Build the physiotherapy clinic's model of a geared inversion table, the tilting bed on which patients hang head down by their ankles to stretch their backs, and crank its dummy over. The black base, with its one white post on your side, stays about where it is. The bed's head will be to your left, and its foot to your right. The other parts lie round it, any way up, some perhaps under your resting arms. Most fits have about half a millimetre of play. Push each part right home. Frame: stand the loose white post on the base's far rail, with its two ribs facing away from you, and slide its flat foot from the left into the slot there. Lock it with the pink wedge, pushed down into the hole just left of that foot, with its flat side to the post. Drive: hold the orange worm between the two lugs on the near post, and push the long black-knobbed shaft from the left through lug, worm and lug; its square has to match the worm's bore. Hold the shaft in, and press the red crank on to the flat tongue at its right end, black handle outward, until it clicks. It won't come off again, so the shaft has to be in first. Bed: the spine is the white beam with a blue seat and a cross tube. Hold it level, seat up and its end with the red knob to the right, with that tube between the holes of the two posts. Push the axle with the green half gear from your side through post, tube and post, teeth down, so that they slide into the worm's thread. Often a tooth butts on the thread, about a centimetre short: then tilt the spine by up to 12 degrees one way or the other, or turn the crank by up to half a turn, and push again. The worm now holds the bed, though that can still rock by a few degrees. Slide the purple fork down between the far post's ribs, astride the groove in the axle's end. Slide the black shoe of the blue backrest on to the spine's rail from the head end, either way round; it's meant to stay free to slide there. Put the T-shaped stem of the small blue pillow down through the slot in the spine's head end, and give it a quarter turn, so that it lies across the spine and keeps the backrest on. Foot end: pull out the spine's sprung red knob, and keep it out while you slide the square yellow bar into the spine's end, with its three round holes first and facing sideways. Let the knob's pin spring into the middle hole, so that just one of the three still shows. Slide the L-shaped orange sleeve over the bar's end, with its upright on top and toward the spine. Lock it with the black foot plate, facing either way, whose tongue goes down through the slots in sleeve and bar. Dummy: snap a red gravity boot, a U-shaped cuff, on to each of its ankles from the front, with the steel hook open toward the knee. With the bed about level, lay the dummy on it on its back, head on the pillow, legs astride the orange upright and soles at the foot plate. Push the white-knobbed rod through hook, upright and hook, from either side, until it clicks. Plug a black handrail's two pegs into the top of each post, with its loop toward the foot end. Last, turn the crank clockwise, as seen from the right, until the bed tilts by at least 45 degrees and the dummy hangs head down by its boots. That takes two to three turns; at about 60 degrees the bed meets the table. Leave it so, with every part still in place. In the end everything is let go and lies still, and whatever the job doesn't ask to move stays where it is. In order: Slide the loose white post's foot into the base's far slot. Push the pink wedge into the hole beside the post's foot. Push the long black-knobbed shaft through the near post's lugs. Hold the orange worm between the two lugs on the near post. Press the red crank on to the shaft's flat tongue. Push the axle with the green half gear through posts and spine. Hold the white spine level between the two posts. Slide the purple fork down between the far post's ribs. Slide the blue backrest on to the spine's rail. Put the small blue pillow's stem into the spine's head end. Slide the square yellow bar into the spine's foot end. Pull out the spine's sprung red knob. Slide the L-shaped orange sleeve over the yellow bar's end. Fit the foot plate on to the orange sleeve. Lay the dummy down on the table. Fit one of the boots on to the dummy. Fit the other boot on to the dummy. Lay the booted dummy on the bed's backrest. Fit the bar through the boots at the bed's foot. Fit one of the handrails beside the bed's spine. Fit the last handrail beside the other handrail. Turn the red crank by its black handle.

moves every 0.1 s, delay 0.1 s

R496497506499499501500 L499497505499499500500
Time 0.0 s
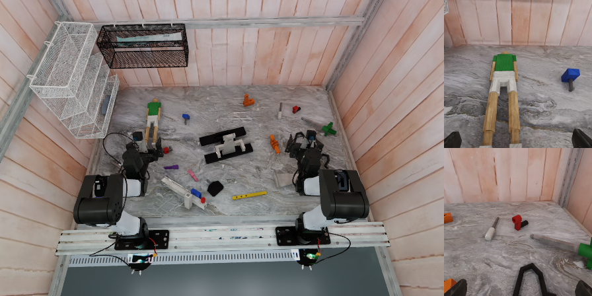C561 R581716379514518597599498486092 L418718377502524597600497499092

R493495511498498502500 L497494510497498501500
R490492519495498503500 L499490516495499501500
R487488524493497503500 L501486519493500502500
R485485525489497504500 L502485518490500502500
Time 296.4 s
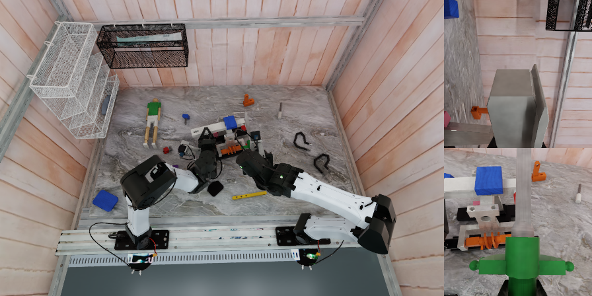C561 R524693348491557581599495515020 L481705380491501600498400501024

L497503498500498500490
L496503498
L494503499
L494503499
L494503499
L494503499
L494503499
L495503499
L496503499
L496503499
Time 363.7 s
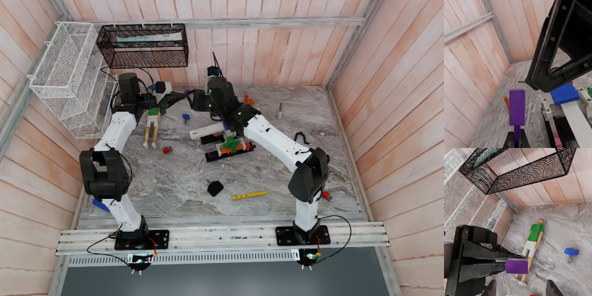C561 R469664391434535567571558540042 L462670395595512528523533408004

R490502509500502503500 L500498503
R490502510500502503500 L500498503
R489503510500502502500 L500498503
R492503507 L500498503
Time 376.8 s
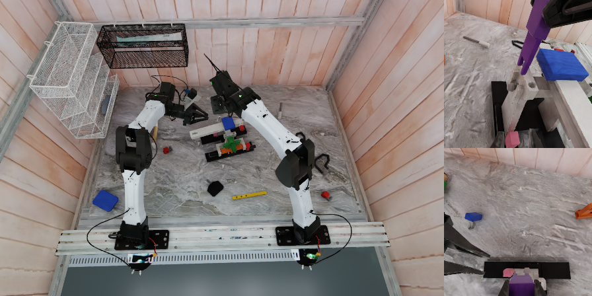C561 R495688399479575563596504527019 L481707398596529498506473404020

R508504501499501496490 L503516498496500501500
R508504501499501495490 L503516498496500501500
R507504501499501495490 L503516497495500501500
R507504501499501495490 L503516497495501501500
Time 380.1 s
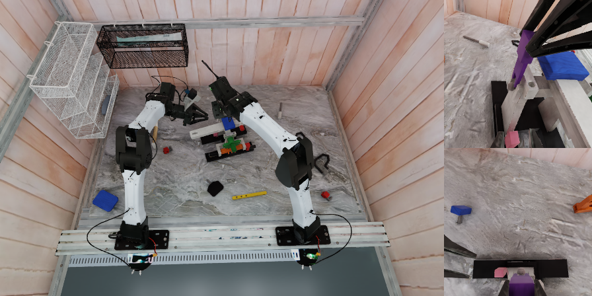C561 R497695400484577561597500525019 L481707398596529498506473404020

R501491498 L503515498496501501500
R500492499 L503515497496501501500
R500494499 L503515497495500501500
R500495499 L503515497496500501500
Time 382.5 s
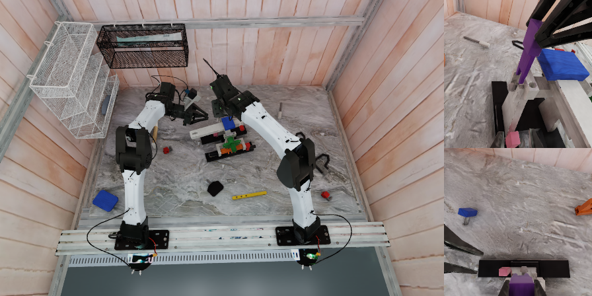C561 R496692399481576562596502526019 L481707398596529498506473404020

R508501499500503498490 L503515497496500501500
R507502499500503498490 L503516498496500501500
R506505499500503497490 L503516497496500501500
R506508499499503497490 L503515497495501501500
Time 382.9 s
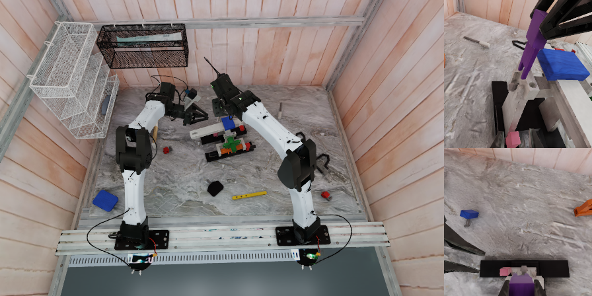C561 R497690399481575563597503526019 L481707398596529498506474404020

R504509500499501497490 L503515497495501501500
R502510501499500497490 L502515497495500502500
R502510501499500497490 L503515497496500501500
R502510500499500497490 L503516497496501501500
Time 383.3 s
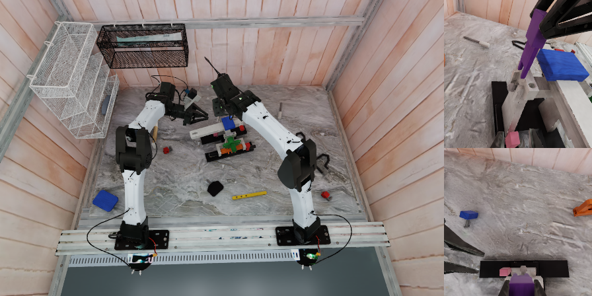C561 R497690399481575563597503525019 L481707398596529498506473404020

R502509501499500497490 L503516497496501501500
R502510501499500497490 L502515497495500501500
R502509501499500497490 L503515497496500501500
R502510500499500497490 L503515497496500501500
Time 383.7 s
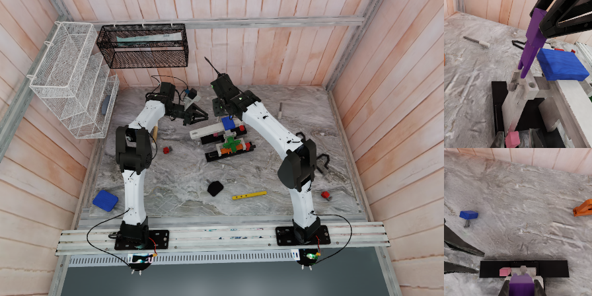C561 R497690399481575563597503525019 L481707398596529498506473404020

R502510500499500497490 L503515497496501501500
R502510501499500497490 L502515497495501501500
R502510501499500497490 L502514497495500501500
R502510501499500497490 L503514498496501501500
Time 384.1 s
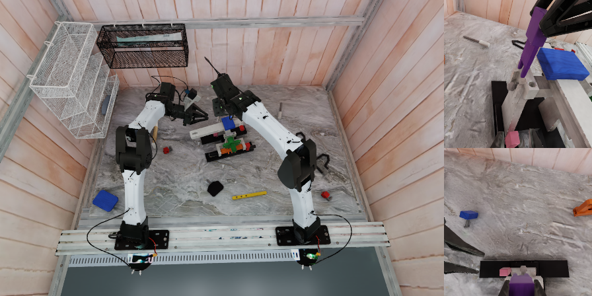C561 R497690399481575563597503525019 L481707398596529498506473404020

R502509501499500497490 L503515497496501501500
R502510501499500497490 L503515497496501501500
R502509500499500497490 L503515498496500501500
R502509500499500497490 L503515498496500501500
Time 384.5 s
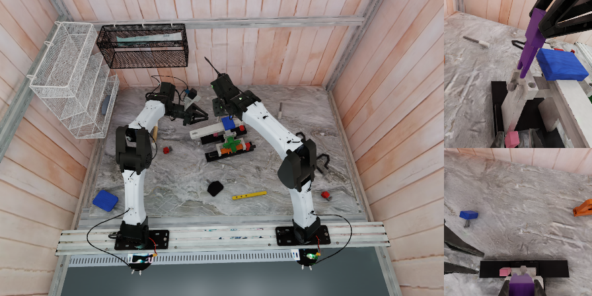C561 R497690399481575563597503525019 L481707398596529498506473404020

R504510502498500497490 L503515498496500501500
R507511503498501496490 L503516497495501501500
R507514502498501495490 L503516497495501501500
R505517500497500494490 L502515497495500501500
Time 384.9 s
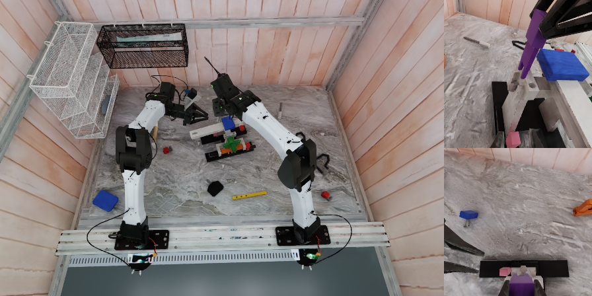C561 R497690399481575563597503525019 L481707398596529498506473404020

R505519500497500494490 L502515498496500501500
R506520500496500493490 L502515498496500501500
R506517501498500494490 L502515498496500501500
R507513501499501495490 L501514498496500501500
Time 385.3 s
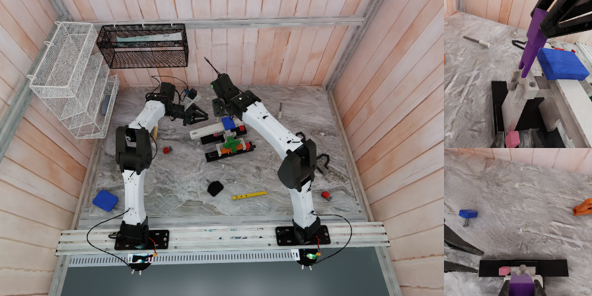C561 R497690399481576563597503525019 L481708398596529498506473404020

R508513501499501495490 L501514498496500501500
R509513500499501495490 L501514498496500501500
R509512500499501495490 L502514498496500501500
R508510500499501496490 L502514498496500501500
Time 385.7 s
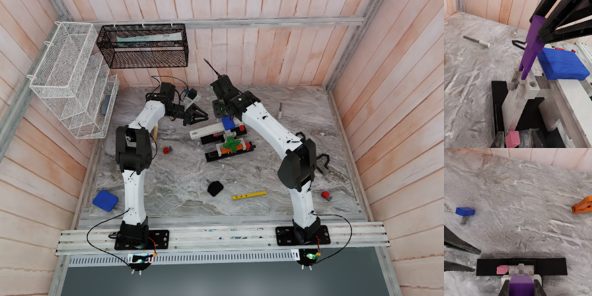C561 R498692398483576562597501525019 L481708398596529498506473404020

R508508499499501496490 L502514498496500501500
R508509499499501496490 L501514498496500501500
R505510498499500497490 L501514498496500501500
R502510497500500498490 L501512499497500501500
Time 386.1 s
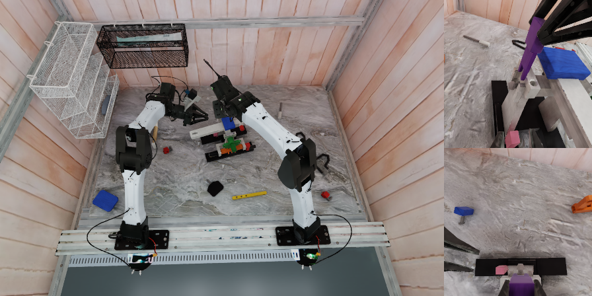C561 R498693398483576562597501525019 L481708398596529498506473404020

R501511497 L501511499497500501500
R500511497 L501512499497500501500
R501512498 L501512499497500501500
R502513498 L501512499497500501500
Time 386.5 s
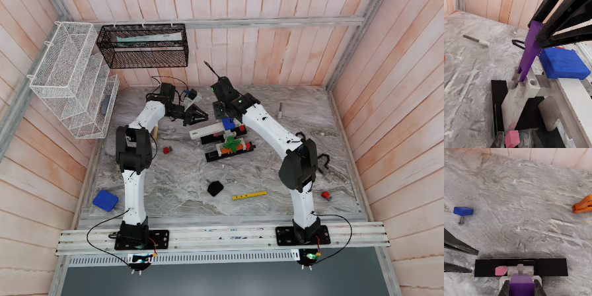C561 R498694398483576563597501525019 L481708398596529498506472404020

R502511498 L501512499497500501500
R502509498 L501512499497500501500
R501507500500500499490 L501511499497500501500
R500507501 L501510500
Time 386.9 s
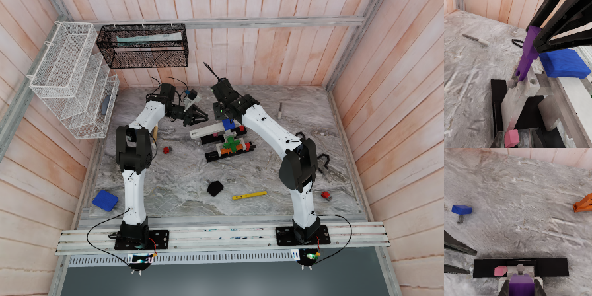C561 R498695398483576562597501525019 L481709397596529498506472404020

R500507501 L501508500
R500506501 L501505500
R500506501 L501504500
R500506501 L501504500
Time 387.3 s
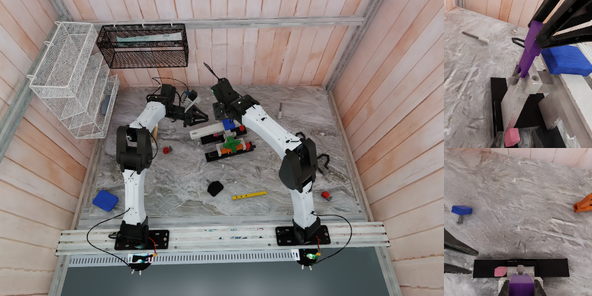C561 R498696399483576563597501525019 L481710397596529497506471405020

R500506501 L501504500
R501506501 L501504499
R501506501 L501503500
R500506501 L501502499
R500506501 L501502499
R500506501 L501502499
R500506501 L501502499
R500506501 L501502499
R501506501
R501506500
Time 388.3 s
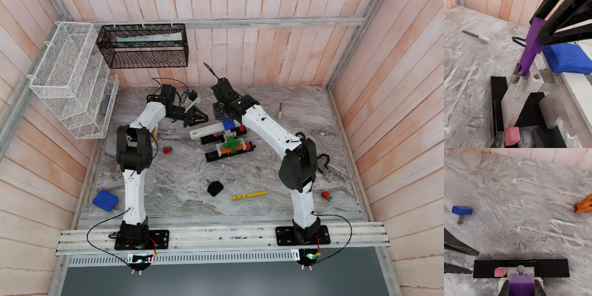C561 R498695399483576563597501525019 L481711397595530497506470405020

R501506500
R501505500
R501504500
R501504500
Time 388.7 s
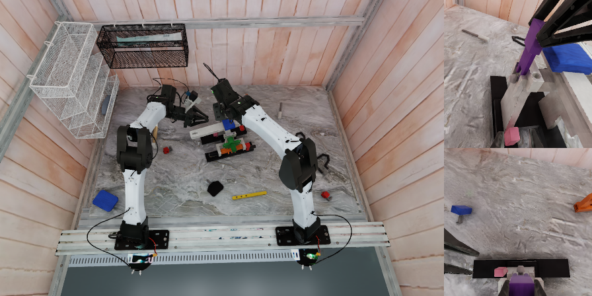C561 R498696399483576563597501525019 L481711397595530497506470405020

R501503500
R501503500
R501502500
R501503500
R501502500
R501502500
R501502500
R501502500
R501502500
R501502500
R502505501
R503507502
R502509501499500498490
R501508499
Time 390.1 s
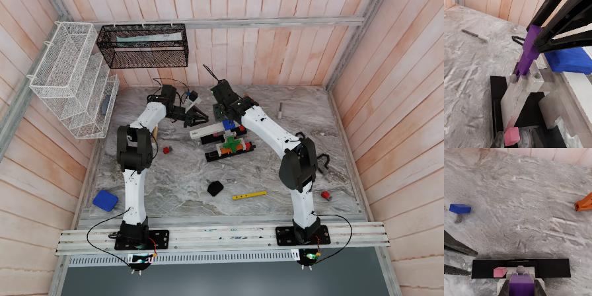C561 R498698399483576562597501525019 L481711397595530497506470405020

R499508498499499497490
R499510498499498497490
R500510499499499497490
R501511499
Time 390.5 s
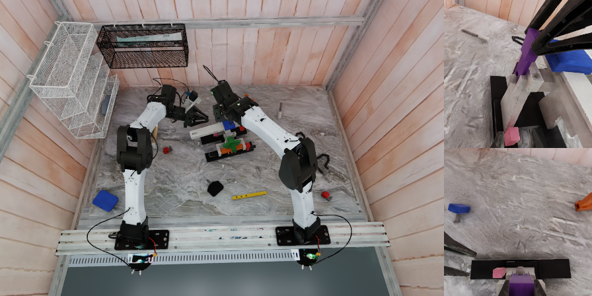C561 R498699399483576562597501525019 L481711397595530497506470405020

R501510499
R501509499
R501507499
R502506499
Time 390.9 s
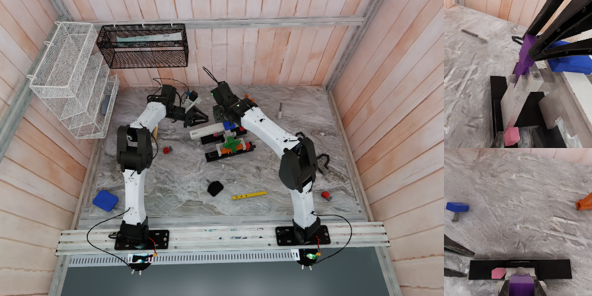C561 R498700399483576562597500525019 L481711397595530497506470405020

R500503499500500499490
R499501499
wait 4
R503510496497499498490
R507520493493498496490
R506520493494498497490
R505520492494497497490
R504519491494497497490
R504519492493498496490
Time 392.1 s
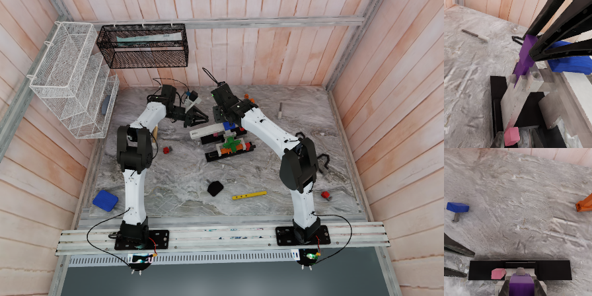C561 R498700399483576563597500526019 L481711397595530497506470405020

R501510496496499498490
R499500500499500500490
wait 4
R499501500499500500514
R499502500499500500512
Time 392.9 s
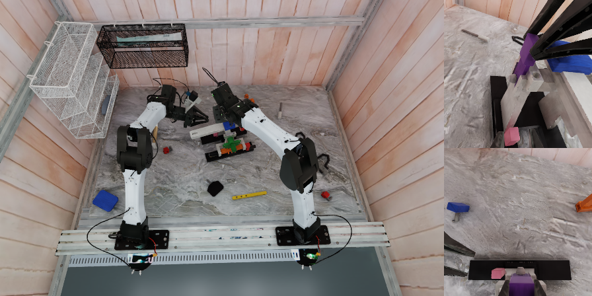C561 R498699399483576563596500526019 L481711397595530497506470405020

R499503500499500500511
R499503501
R498503501
R498503501
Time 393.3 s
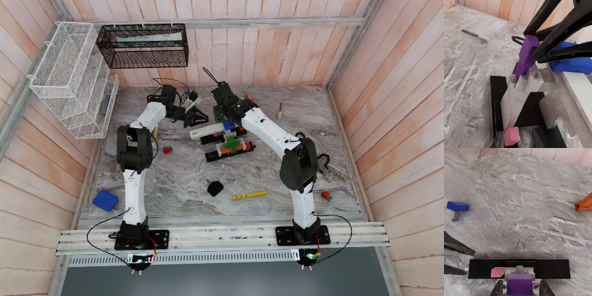C561 R498699398483576563596500526030 L481711397595530497506470405020

R500497496
R502491490
R504484485
R504476481
R504475484
R504477489503501502500
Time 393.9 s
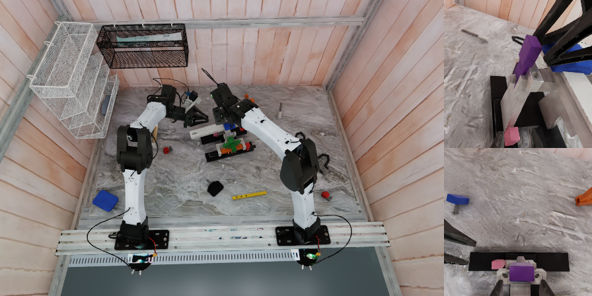C561 R498699395484578561596499527030 L481711397595530497506470405020

R504483494503501502500
R503489497
R503491497
R502491496
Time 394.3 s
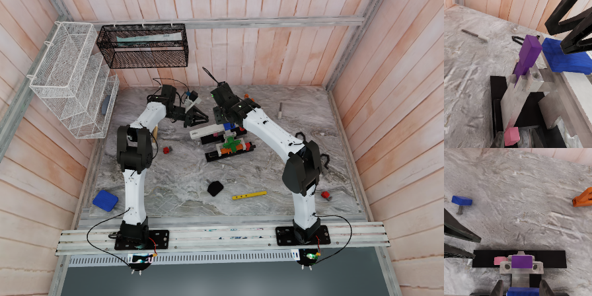C561 R498696394484577562596499527030 L481711397595530497506470405020

R502491497
R502492497
R502491497
R502491497
R503492497
R502491497
R502491497
R502491497
R502491497 L492491498498498502500
R502491497 L484482495496495503500
R502492497 L476469492495492504505
R502494497 L470455489496490505505
R501498498 L460438484497486507508
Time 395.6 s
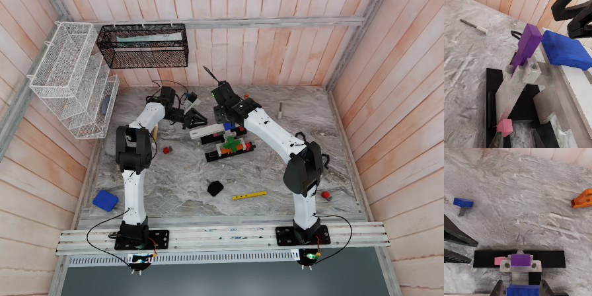C561 R499693394483576563596499527030 L478711395595533497510462408023

R500502499 L455431479496484508506
R500504499 L451437470493481510510
R500504499 L450446465490479511507
R500505499 L448461460487476512512
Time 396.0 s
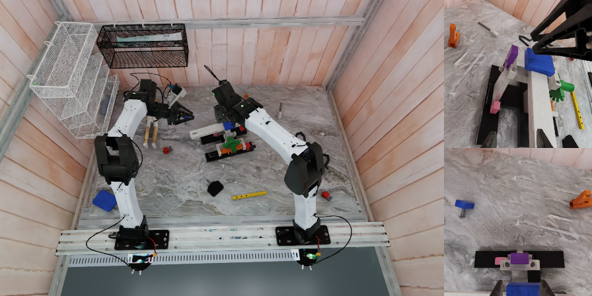C561 R499692393483575563596500526030 L465693389591540510528459413034

R500504499 L447470458486474513509
R500504499 L446483456484471513514
R500504499 L445491457483469514510
R500504499 L445503459483467514514
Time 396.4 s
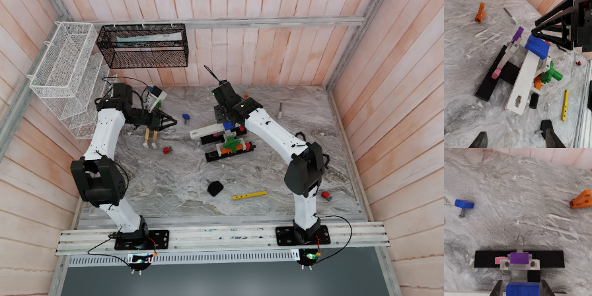C561 R499693393483575563596500526030 L449685375581553526554452431051

R500504499 L445511463483466515510
R499503499 L445520468485465515515
R499503499 L444523474487465516510
R499502500 L443528476488465516514
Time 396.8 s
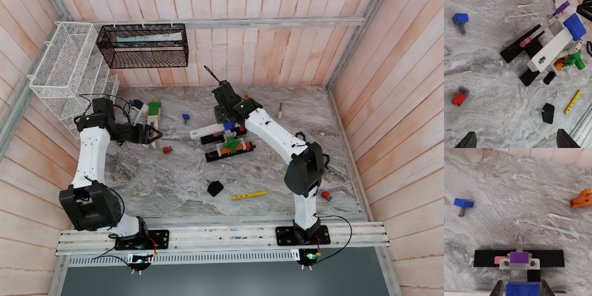C561 R499693393483576563596500526030 L433690362562569537578450463069

L441529478489464516510
L441532476490464516514
L441532476490463516509
L442531474491463517505
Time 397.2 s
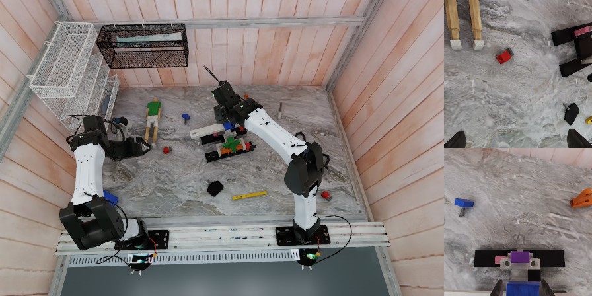C561 R499693393483576563596500526030 L420701354542581541590456496084

L442530473492463517500
L443529469493462518500
L444528466493462518500
L447526463494461518500
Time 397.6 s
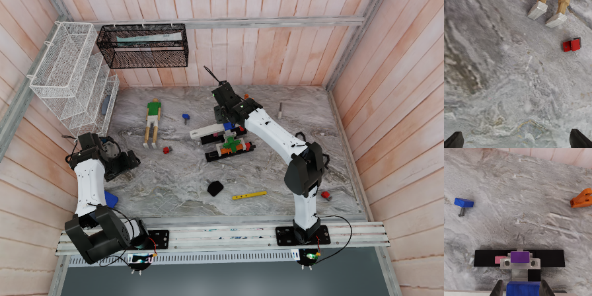C561 R499693393483576563596499526030 L404716341514592536588471538088

L448524460494461519500
L453520458495462518500
L457517458496464518500
L464512462497467517500
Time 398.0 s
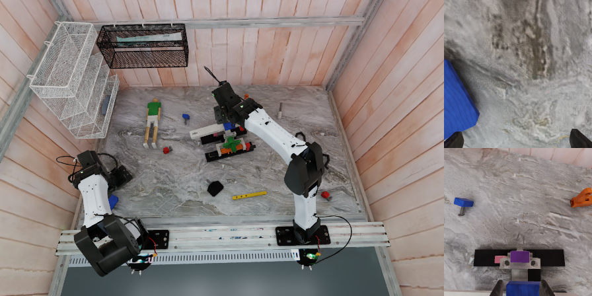C561 R499693393483576563596499526030 L393727326492596526571487569088

L469509465498471516500
L474504471499475515500
L477501475500479514500
L484498487501487510500
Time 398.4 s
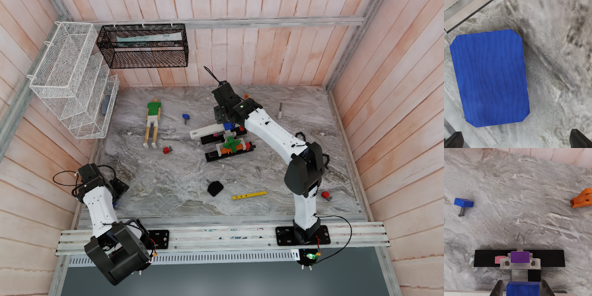C561 R499693393483576563596500526030 L388733315477596516551498586088

L489496497502493506500
L491494502502496504500
L491494502502497504500
L491493503502498505500
